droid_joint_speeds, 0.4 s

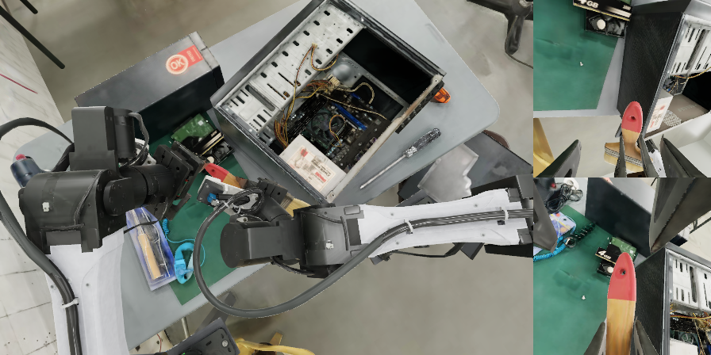R joints 64 93 84 -46 39 15, 268 8 241, 76 14 -63, 44 -83 34, 24. L joints -28 110 126 -90 23 -53, 315 67 277, 6 -45 -89, 36 -82 44, 70. Camera 157 11 796, 17 -10 -98, -52 -86 0

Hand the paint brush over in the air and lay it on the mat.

[0.00, 0.03, 0.00, 0.07, -0.02, -0.09, 1.00, 0.00, 0.00, 0.00, 0.00, 0.00, 0.00, 0.24]
